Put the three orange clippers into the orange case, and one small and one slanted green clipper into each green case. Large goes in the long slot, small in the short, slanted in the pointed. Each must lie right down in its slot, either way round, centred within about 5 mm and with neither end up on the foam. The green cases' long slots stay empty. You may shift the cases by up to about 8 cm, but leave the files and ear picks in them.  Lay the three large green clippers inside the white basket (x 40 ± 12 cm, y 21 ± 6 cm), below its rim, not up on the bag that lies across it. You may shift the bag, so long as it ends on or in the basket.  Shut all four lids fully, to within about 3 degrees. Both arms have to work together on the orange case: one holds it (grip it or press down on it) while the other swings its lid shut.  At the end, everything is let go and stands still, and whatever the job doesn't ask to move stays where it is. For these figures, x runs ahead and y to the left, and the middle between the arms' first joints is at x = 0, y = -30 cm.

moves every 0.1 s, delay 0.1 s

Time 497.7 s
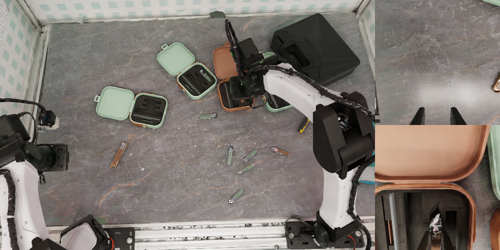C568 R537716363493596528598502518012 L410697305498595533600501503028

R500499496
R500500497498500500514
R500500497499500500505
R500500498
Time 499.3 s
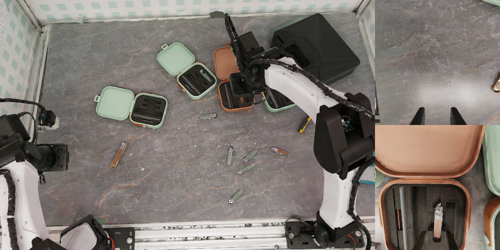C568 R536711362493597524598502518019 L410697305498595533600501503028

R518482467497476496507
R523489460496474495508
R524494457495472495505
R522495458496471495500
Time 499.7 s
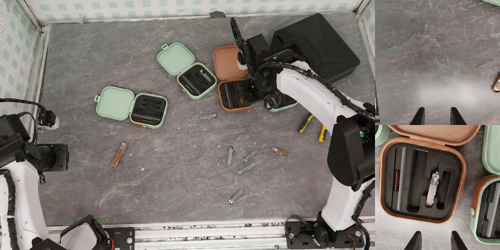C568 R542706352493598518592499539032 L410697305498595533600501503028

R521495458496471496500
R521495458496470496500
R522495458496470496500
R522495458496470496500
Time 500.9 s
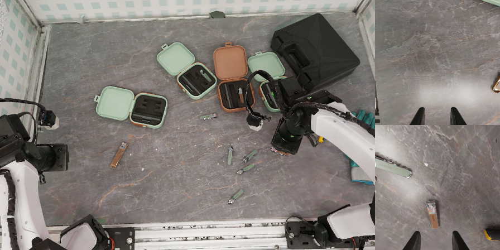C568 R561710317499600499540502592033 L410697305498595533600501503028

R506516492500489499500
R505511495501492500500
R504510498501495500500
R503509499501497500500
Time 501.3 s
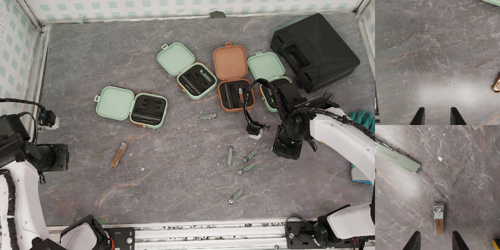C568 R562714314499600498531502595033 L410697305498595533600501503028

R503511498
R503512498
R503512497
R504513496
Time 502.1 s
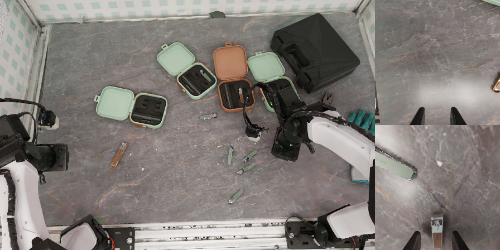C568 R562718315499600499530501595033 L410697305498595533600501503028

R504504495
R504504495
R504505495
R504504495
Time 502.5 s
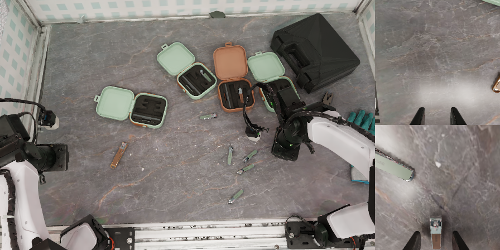C568 R562719315499600499530501595033 L410697305498595533600501503028

R503503497
R501501499
hold
hold
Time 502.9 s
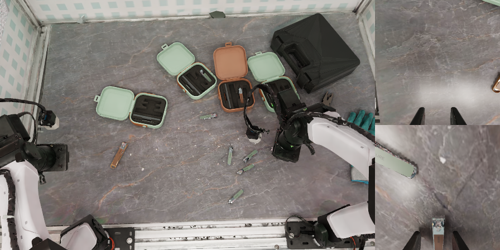C568 R563719314499600498529502596033 L410697305498595533600501503028

R500499500500500500474
R500499501501500500474
R500498501501500500487
hold
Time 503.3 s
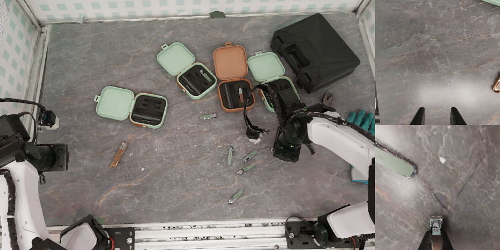C568 R563720314499600499529502596011 L410697305498595533600501503028

hold
hold
R500493501500500500504
R500487500
R500472500500500500490
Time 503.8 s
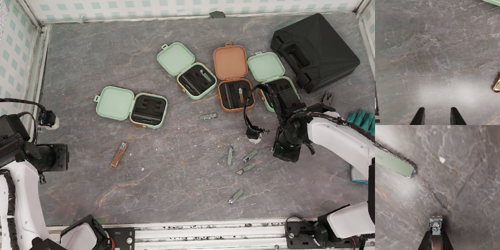C568 R563719314500600498529502596011 L410697305498595533600501503028

R499458502
R498454506503504501504
R497458506502507501500
R495474511500515501500
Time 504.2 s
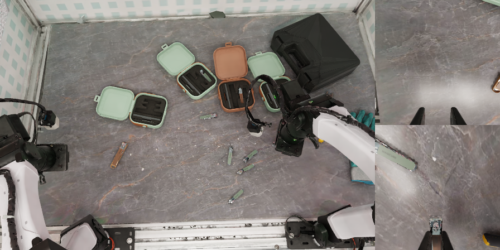C568 R562710317499600501530500595011 L410697305498595533600501503028

R492485519500522502500
R488493529501526503500
R485497536502528504500
R483496541503530504500
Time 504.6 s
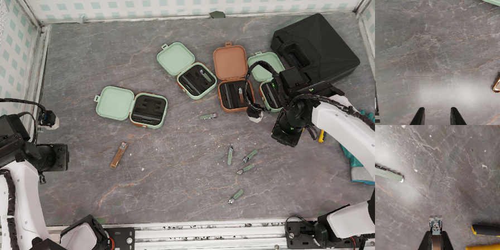C568 R559705323498600502546499589011 L410697305498595533600501503028

R481495545505530505500
R480494546505531505500
R480495546505531505500
R479495546506531505500
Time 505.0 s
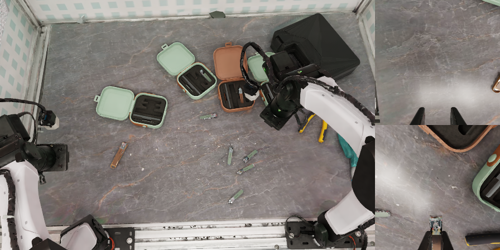C568 R555705334497600504565499576011 L410697305498595533600501503028

R480496546506530505500
R480496546506530505500
R480496545506529505500
R484496533504522504500
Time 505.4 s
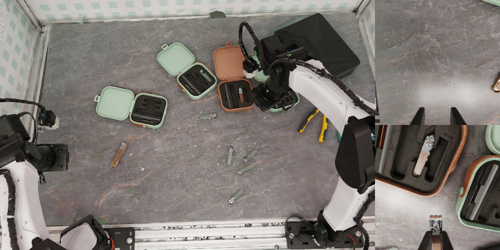C568 R549705349495599510586499551011 L410697305498595533600501503028

R486501527504520503500
R486504523503519503500
R486505523503518503500
R487504520503514502500
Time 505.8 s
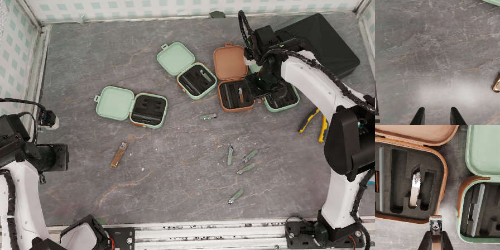C568 R546706356495599513593500536011 L410697305498595533600501503028

R489504517504512502500
R490504515505510502500
R491505514505509502500
R491506514504508501500
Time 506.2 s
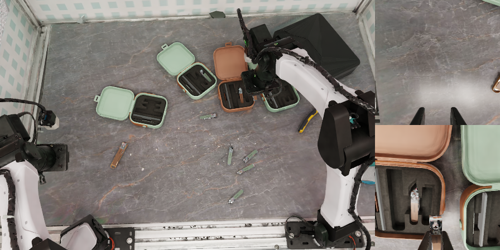C568 R545709360495599514597501523011 L410697305498595533600501503028

R491507512504507501500
R491506511503505501500
R492504510504504501500
R492505509504503501490
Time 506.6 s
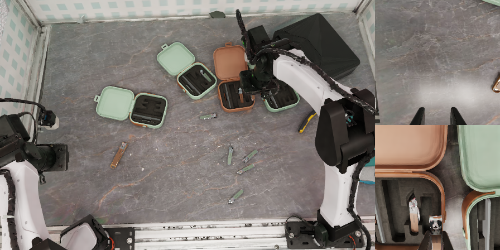C568 R544711362496599515598501518011 L410697305498595533600501503028

R493504508503502501490
R493504506502501500504
R494504504
R494503503
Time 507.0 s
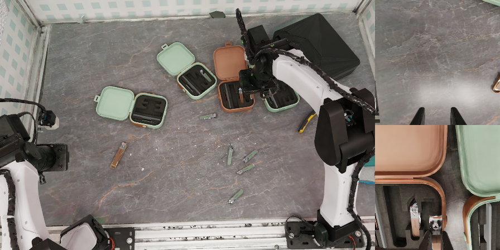C568 R544712363495598517599502517011 L410697305498595533600501503028

R494502504
R494501504
R495501504
R497500504
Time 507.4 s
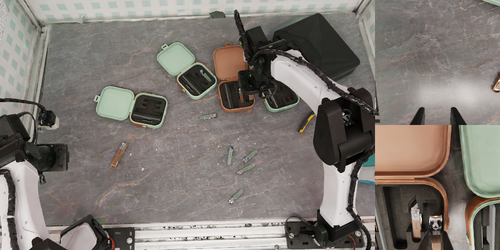C568 R543713363496599516599501517011 L410697305498595533600501503028

R498498504
R499497504
R499497503
R500498501
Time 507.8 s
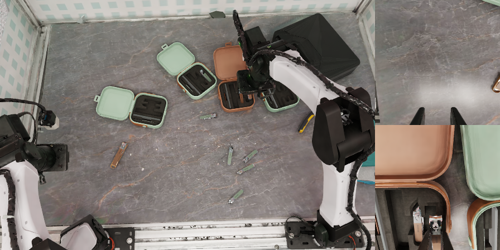C568 R542713364496598517599501516011 L410697305498595533600501503028

R500500500500500500490
hold
R500501499500500500504
R499503498
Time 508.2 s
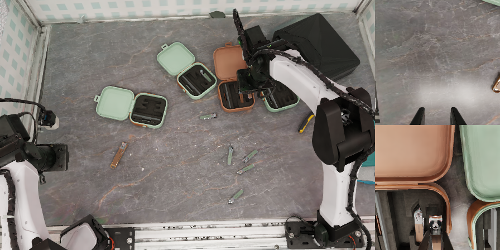C568 R542712364496598518599501516011 L410697305498595533600501503028

R497506498502500500500
R496508497
R498510496
R500509497501500500490
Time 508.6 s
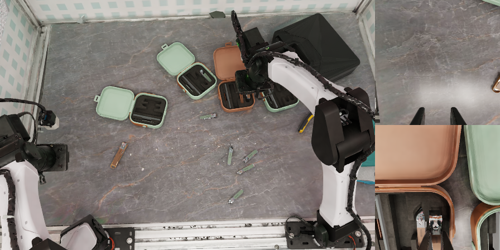C568 R541714364496598520599501516011 L410697305498595533600501503028

R502509498501500500504
R502508497
R502505497
R502503496499500500490
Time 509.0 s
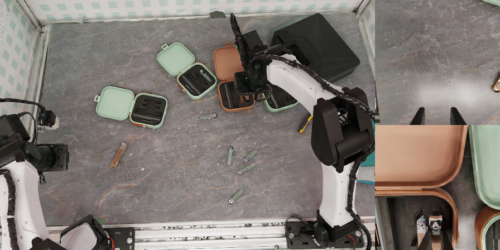C568 R541715364495598521599501516011 L410697305498595533600501503028

R502503496
R502503495499500500504
R502503495
R502502496
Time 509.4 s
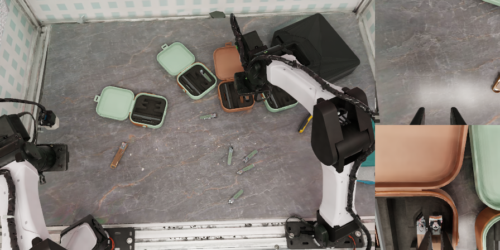C568 R541716364495598521599501516011 L410697305498595533600501503028

R501499498
R500497500
R500497500
R500497500
R500497500
R500497500
R500497500
R500497500500500500490
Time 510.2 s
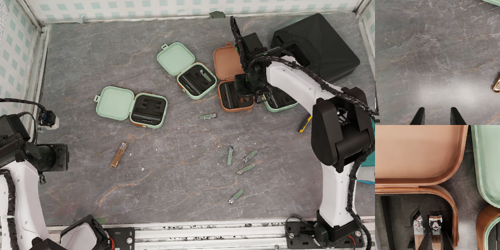C568 R541717363496598520599501516011 L410697305498595533600501503028

R500497500500500500504
R500497500
R500497498499500501500
R500498495497500501490
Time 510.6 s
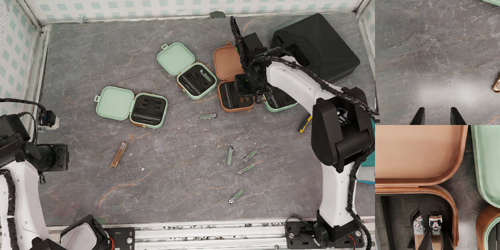C568 R541717363496598520599501516011 L410697305498595533600501503028

R500498493496500501490
R500498491495499500504
R500498491496500500500
R500497493496500500500
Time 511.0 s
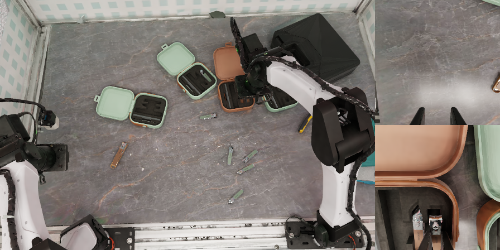C568 R542717362496598517599501516011 L410697305498595533600501503028

R500497495497500501490
R500497497
R499497498499500501514
R499497498499500500507
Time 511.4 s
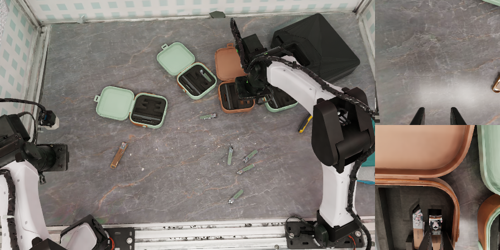C568 R542717360496599515599501516011 L410697305498595533600501503028

R499497499499500500505
R499497500
R499497501
R499498502
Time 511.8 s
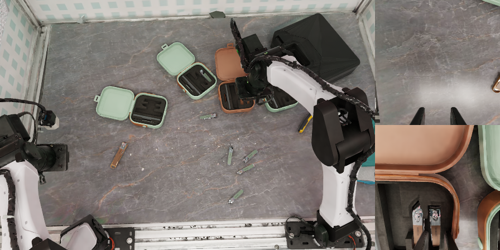C568 R542717360496599514599502516018 L410697305498595533600501503028

hold
hold
hold
hold
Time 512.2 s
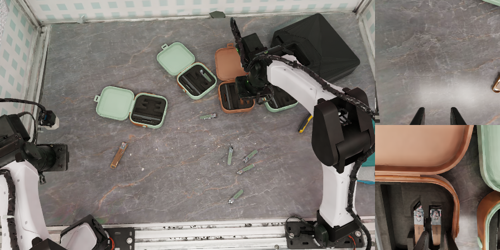C568 R542716360496599514599502516018 L410697305498595533600501503028

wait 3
R500496500
R500491500
R500478499
R500467498
R497466487498503500506
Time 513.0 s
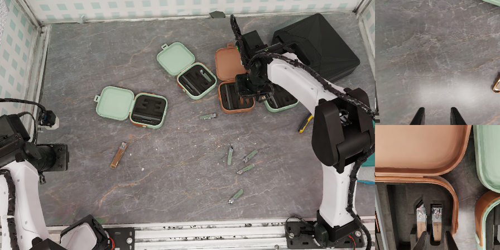C568 R541713361496599515599502516018 L410697305498595533600501503028

R495471476496505500506
R491485460494507499509
R487496452493507499506
R488504451492508499500
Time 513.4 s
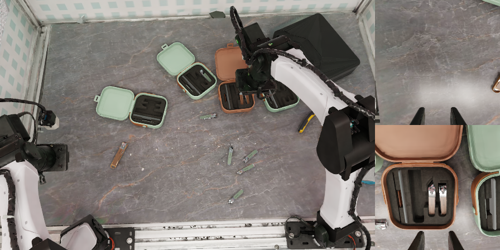C568 R540703358495599516599503512026 L410697305498595533600501503028

R490508451492508498505
R490508453493509499505
R490507451493509499500
R489507452494509499500
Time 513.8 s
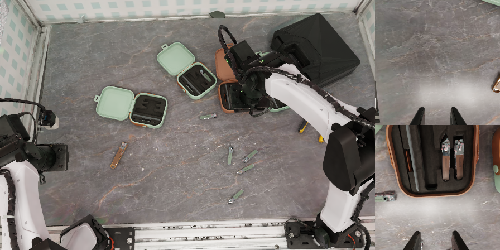C568 R535703341496599509600504505033 L410697305498595533600501503028

R488508453494510499500
R489511452494510498500
R490517453493511498500
R491521456493511498500
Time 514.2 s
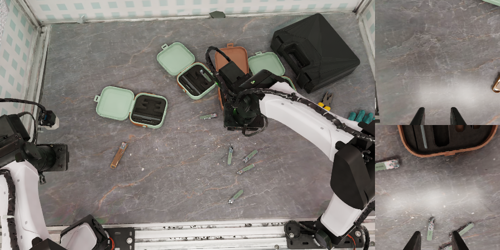C568 R530704327497600505600503498033 L410697305498595533600501503028

R492521463494510499500
R494524473496509499500
R496523482498507500500
R498523488498505500500
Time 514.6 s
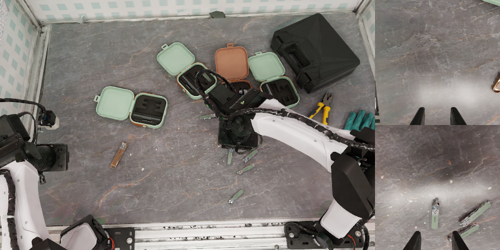C568 R528709317498600500600502491033 L410697305498595533600501503028

R500517492499504500500
R500516494
R501517494
R502519494
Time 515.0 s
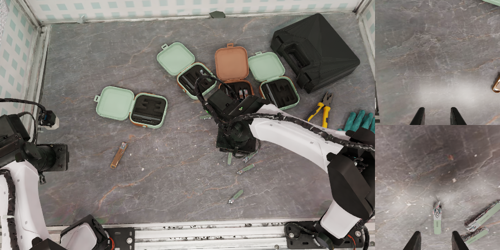C568 R527712315497600500599503486033 L410697305498595533600501503028

R503519494498499498500
R503519494498499497500
R504520494498499497500
R505522493497499496500
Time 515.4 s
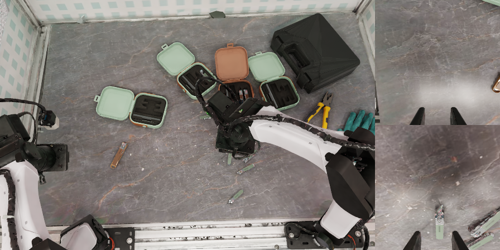C568 R526714315495600502599505485033 L410697305498595533600501503028

R506521492497499496500
R505519492497499496500
R506517492497499496500
R506516492497499496500
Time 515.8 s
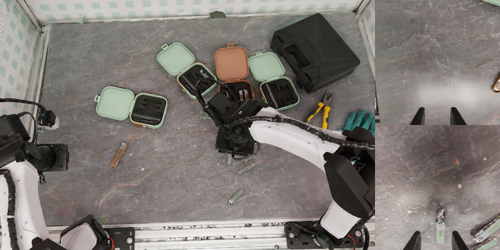C568 R526716315495600502599505485033 L410697305498595533600501503028

R506516492496499495500
R506516492496499495500
R506514493497499496500
R505508495498499497500
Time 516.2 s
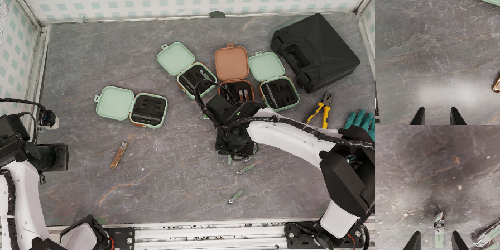C568 R526717315496600501599504485033 L410697305498595533600501503028

R502502498
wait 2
R500500502
R500499502
R500499502
R500499502
R499499502
R499499502501500500474
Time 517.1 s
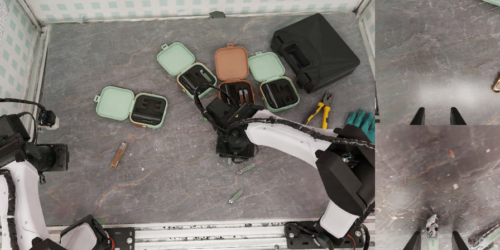C568 R527720313499600499599501486033 L410697305498595533600501503028

R500499502500500500474
R499499502500500501488
R499499502
R499499502
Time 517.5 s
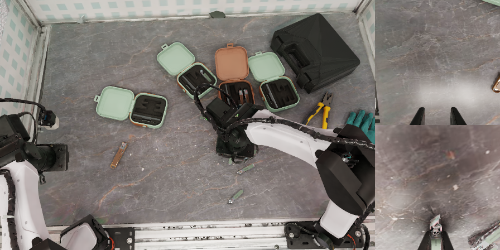C568 R527720313499600499599501486011 L410697305498595533600501503028

R499498501
R499493501
R500488500
R500475500
R502463497
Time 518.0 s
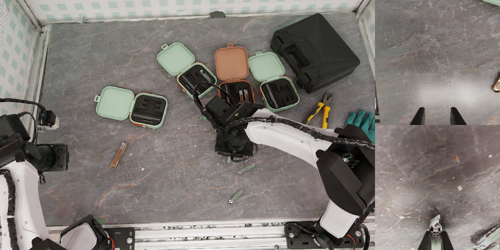C568 R526718314498600500599502486011 L410697305498595533600501503028

R506458499500499500490
R510457500501498500490
R522469509501494499491
R532480519502492498491
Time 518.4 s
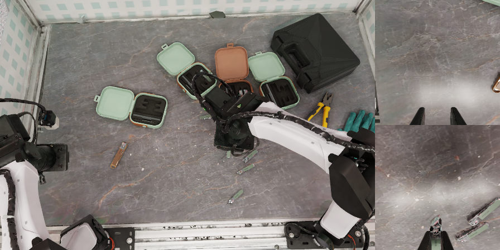C568 R525708316497600501599504488011 L410697305498595533600501503028

R529489517502493498491
R529492520503491499491
R527491523504489500491
R530492528505489500491
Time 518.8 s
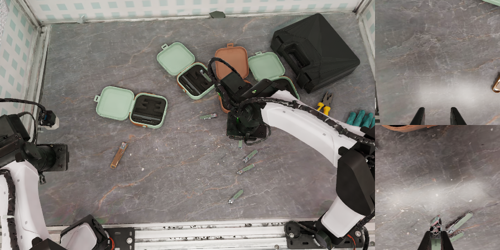C568 R534706323498600502600502493011 L410697305498595533600501503028

R532491534506489501491
R531492535506488501491
R529493536506487501491
R528496536506487500491
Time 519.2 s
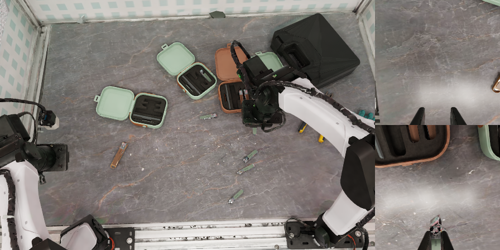C568 R544705333498600505600502501011 L410697305498595533600501503028

R528499535505487500491
R528500535505487500491
R528500536505488500491
R528499536505488500491
